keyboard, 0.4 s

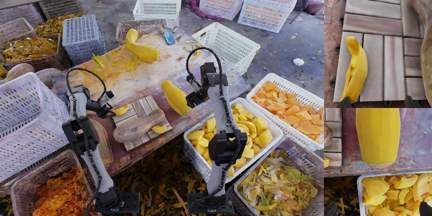R 154 696 517, -17 93 32, 86 -2 52, 91. L -312 812 537, 60 77 22, 49 -14 -86, 60. Camera 927, -2 83 56, 100 3 0

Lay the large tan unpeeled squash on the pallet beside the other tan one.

R> x1 L> a7 r19 s55 k3 q15 z6
